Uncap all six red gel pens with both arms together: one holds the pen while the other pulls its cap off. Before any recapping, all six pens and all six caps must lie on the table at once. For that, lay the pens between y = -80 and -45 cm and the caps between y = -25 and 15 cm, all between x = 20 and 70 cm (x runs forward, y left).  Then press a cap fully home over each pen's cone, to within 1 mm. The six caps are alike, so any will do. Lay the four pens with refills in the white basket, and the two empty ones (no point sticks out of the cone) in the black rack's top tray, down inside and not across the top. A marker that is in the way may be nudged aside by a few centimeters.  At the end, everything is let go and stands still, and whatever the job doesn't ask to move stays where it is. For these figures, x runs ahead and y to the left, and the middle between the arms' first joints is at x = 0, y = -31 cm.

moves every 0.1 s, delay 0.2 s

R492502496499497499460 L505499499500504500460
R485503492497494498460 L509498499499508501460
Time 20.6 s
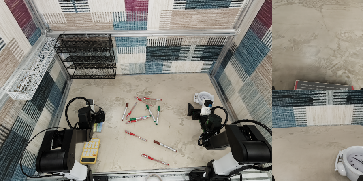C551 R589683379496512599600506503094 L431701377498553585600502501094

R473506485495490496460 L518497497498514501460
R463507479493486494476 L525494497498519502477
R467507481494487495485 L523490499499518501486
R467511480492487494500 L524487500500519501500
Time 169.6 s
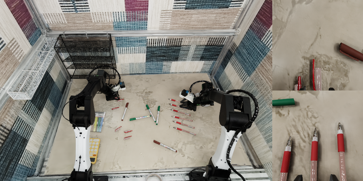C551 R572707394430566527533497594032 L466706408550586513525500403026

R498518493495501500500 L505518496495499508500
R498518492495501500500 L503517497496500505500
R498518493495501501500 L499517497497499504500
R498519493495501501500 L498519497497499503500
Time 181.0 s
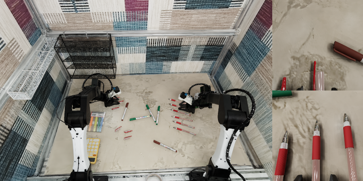C551 R571713393430566526534500594032 L466713404572567518525500403032

L502507498
L502507498
L503507498
L502507498
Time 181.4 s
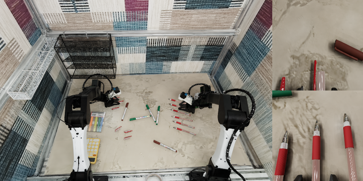C551 R571713393430566526534500594032 L466713404572567518525500403032

L502506497
L502504498
L501502499
hold
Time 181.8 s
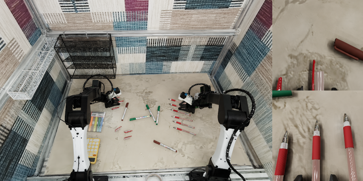C551 R571713393430566526534500594032 L466714404572567518525499403032

hold
hold
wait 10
R500498499500500500468 L500498499499500500468
R500496499500500500468 L500496499499500500468
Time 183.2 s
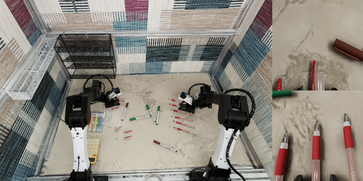C551 R571713393430566526534500594032 L467714404572567518525499403032

R501494500500500499487 L500493499499500500488
R502492500500500499493 L500491499499500500489
R501490500500500499493 L500489499499500500489
R501488500500500499493 L500486499499500500489
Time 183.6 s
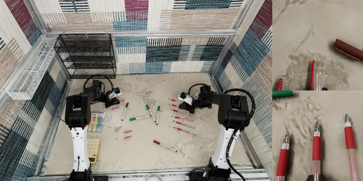C551 R571713392429566525534501594008 L467715404572567519525500403012

R502487500 L500485499
R502485501 L500485499
R502469501 L500468500
R501454501 L500452501
R492442503 L502439502505502500490
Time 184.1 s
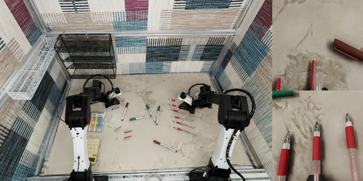C551 R571713392430567524534502594008 L467714403572567517525498403012

R481433507504498502493 L503427506511503500490
R466441510506496503493 L506434506517505500490
R457456509504495504493 L507447506521507501490
R453469507503495505493 L508461505523508501490
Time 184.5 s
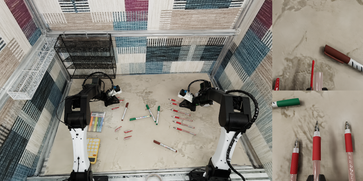C551 R567703392432570522532501595008 L468705402572568515524497403012

R467474507503497505493 L505472504519507501490
R468474511504498505493 L505475507520507501490
R465474514504498505493 L505472510523508501490
R458474516505497505493 L507470509526509501490
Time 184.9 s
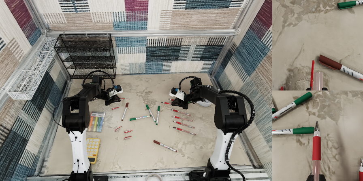C551 R555701390431571515526504597008 L470702400572567517518506402012

R464477515505497505493 L506467511524507500490
R464483514504497505493 L506467512525507500490
R464486514503498505493 L506467513526508500490
R457485516503497505493 L508468511527509500490
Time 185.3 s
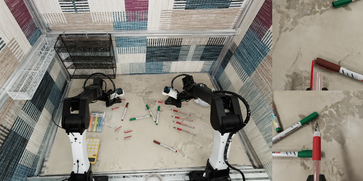C551 R543699390431571513521503598008 L472702399572566521512518402012

R463483514504497505493 L507468511524507499490
R462482514504497506493 L508468511525508499490
R462483514504497506493 L508468511526508499490
R458484515503497506493 L509468510527509499490
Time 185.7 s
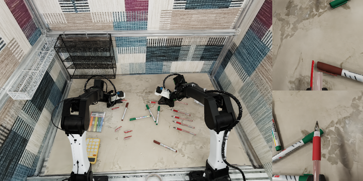C551 R532700391431571509516503599008 L474703399573564525506530405012

R463485513503497506493 L508467511524508499490
R466484511503497506493 L508466512523508498490
R472483512503498506493 L507466512522507498490
R474483513503498506493 L506468509521507498490
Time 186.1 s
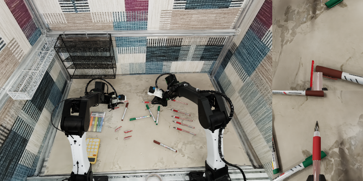C551 R522701392430571507513503599008 L476704399573562528500542409012

R476483511503498506493 L507468509519506498490
R478484509502498506493 L507467509518506497490
R482484508502498506493 L506466510517505497490
R483484508502499506493 L505466509517505497490
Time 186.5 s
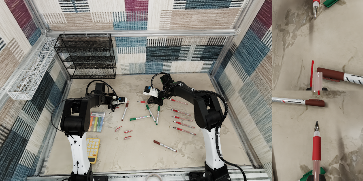C551 R516701393430571506511502599008 L477705399573561531496549413012

R485484508502499505493 L505466509516505497490
R484483508502499505493 L506466508515505497490
R483483508502498506493 L506466508515505497490
R487484507501499506493 L505467508514505497490
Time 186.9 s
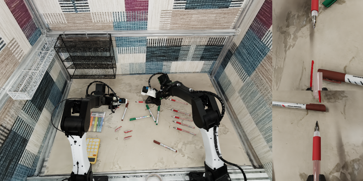C551 R513701394430571506510502600008 L477705399574559532494553415012

R490484506501499506493 L504467508513504496490
R492484505501499505493 L504466508512504496490
R492483506501499506493 L504467508511503496490
R492483506502499506493 L503470507510503497490
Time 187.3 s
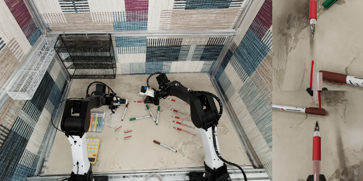C551 R511701394430571505509502600008 L478704399575558533493556417012

R492484506502499506493 L501479506507502498490
R493485504501499505493 L500490504504501499490
R494488503501499505493 L499498503
R496493501500499504493 L498500503
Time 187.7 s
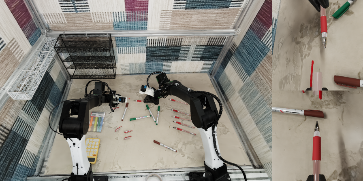C551 R510699396429570506509501600008 L479696400577553535492563423012

R498498499 L498500503
L499501502
hold
L499503500
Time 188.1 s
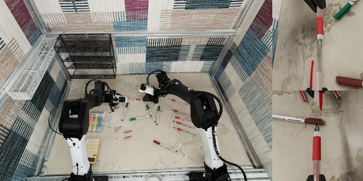C551 R509697395426567505508501600008 L479695401577552536492564423012

L499503500
R501501501 L499503500
R501501500 L500503500
R502502500 L500503500
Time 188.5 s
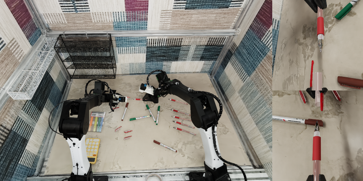C551 R509696396426567505508501600008 L479695401577552536492564424012

R502502500 L500503500
R502502500 L499503500
R502502500 L499503500
R501502499 L499503500
R501502499 L500503500
R501502499 L500502500
R501502499 L500502500
L499502500
L499502500
L499502500
L500502500
L500502500
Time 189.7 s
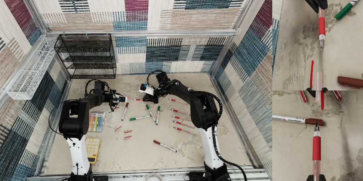C551 R509697395426567505508501600008 L479696401577552536492564424012

R496498502 L500502500
R493497502500501501493 L499502500
R491496503
R491495503
R488495503
R486494503
R485493504
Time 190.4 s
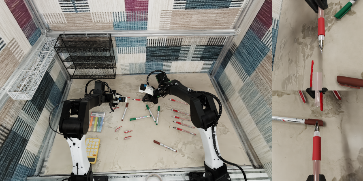C551 R508698395426567505509503600008 L479696401577553536492564423012

R487493504
R491493505
R494494505
R495494505
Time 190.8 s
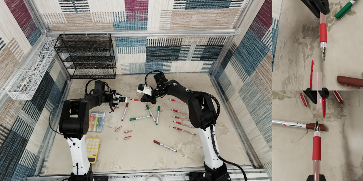C551 R506697395426567504509503600008 L479696401577553536492564423012

R495494505
R495494505
R496495503
R497497501
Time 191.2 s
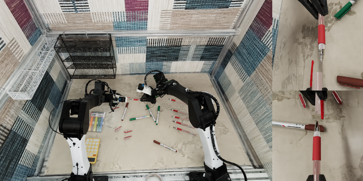C551 R505697396426567505509502600008 L479696401577553536492564423012

hold
hold
hold
hold
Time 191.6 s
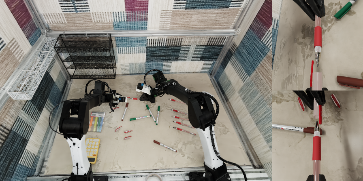C551 R504696396426566506509501600008 L479696401577553536492564423012

hold
R499501499
R498503499
R495503499500499501493
R492503500
R490503501501498503493
R489503502501497504493
R489502501500498504493 L501498499
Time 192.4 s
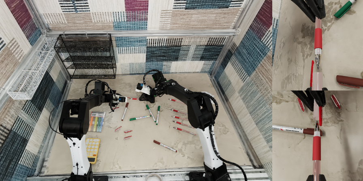C551 R502697397425566506508501600008 L479696401577553536492563423012

R489501501500499503493 L501498499
R492500500 L501498500
R492500500
R492500501
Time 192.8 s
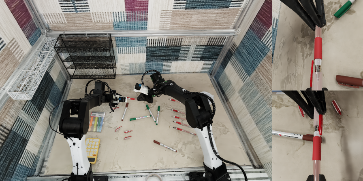C551 R499697397423564505507500600008 L479697401577553536492563423012

R492500501
R490499500 L501498499
R490499499 L503498499
R491499499 L503498499
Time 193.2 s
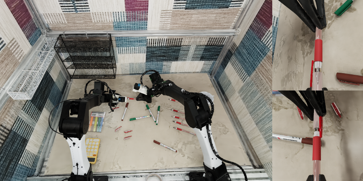C551 R498697397423564505507500600008 L478697401576553537493563423012

R493500499 L503498499
R496500499 L502498499
R497500499 L502498499
R497500499 L502498499
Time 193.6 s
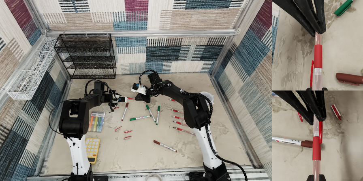C551 R496697397424564506507499600008 L478697401576554536493563423012

R497500499 L502498499
R498500499 L501498499
L501498500
L501498500
L501498499
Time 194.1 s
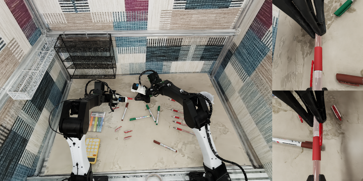C551 R496697397424564505507500600008 L478697401576553536492563423012

hold
L501498500
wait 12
R497500500 L503499499
R494500500 L506499499
R492500500 L509499499
R489499500 L511499498
R487499501 L514499498
R486499500 L516499497
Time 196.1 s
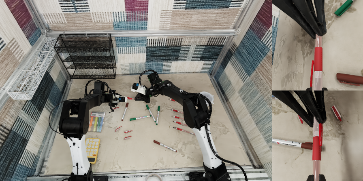C551 R496697398423563505507501600008 L478697401576553537492564423012

R487499499 L516499496
R488499497 L517499495
R492499497 L513499495498502499490
R495499496 L510499495498502499490
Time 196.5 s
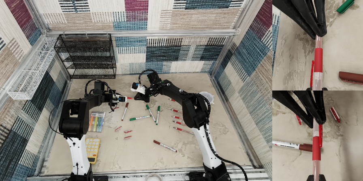C551 R495697399423563505507501600008 L478697402575554538493564424012

R498499496 L507499495498502499490
R497500496 L507499495498502499490
R500499496 L505499495
R503498496 L502498496
R506498496 L499498497
R506497497 L500497498
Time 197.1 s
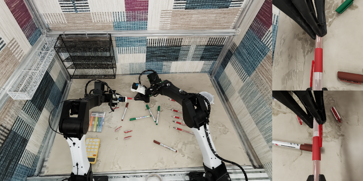C551 R495698398422562504507502600008 L477697402575554537493563423012

R506496498 L500495499
R507494499502500497494 L501495500501502498490
R507494499502501497493 L501494500501502498490
R507494499502501497493 L501494500501502498490
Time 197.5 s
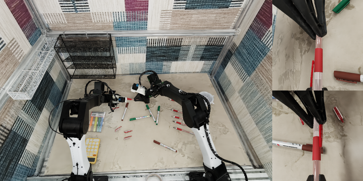C551 R495699397421562503506503600008 L477698401575555536492562422012

R507494499502501497493 L501494500501502498490
R506494500502501497493 L501494501
R506495500502500497493 L500495501
R505497500 L500497501
R504500499
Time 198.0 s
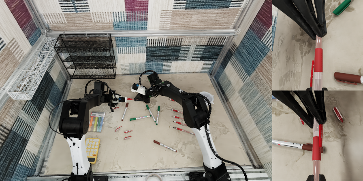C551 R495697397422562504507502600008 L478697401576554536492563422012

R503501500 L498500501
R502502500 L498501501
R502502501 L498500502
R502502501 L499500502
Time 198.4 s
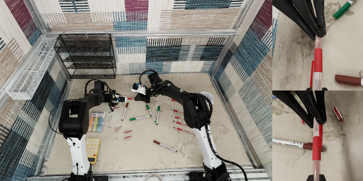C551 R496697397422563504506501600008 L478696400577553535492562422012

R502501501 L499500502
L499501502
L499501502
L499501502
